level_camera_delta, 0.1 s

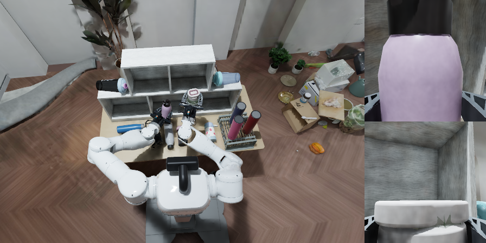R 73 985 761, 22 -36 91, 97 0 -23, 67. L -106 1168 757, 41 20 89, 90 3 -43, 58. Camera 1361, 0 87 50, 100 0 0

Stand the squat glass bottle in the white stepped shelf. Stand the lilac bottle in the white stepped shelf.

R495436513502507500459 L554509515516498490459
